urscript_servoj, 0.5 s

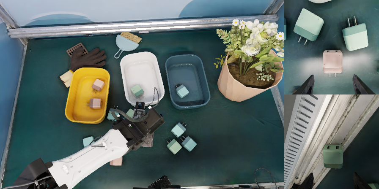R joints 86 91 59 -58 0 -34, 19 -40 70, 0 0 -100, 87 49 0, 62. L joints -53 102 68 -47 -9 -42, 230 39 69, 24 -5 -97, -17 -99 1, 62. Camera 73 20 847, 38 0 -92, -5 -100 -2
servoj([1.5043, 1.5840, 1.0326, -1.0116, 0.0056, -0.5965]) # right
rq_move(84) # right
servoj([-0.9168, 1.7761, 1.1938, -0.8153, -0.1539, -0.7398]) # left
rq_move(84) # left

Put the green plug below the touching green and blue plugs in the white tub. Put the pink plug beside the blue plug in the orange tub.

servoj([1.5104, 1.6000, 1.0029, -0.9757, 0.0084, -0.6035]) # right
rq_move(81) # right
servoj([-0.9195, 1.8050, 1.1749, -0.7786, -0.1870, -0.7562]) # left
rq_move(82) # left
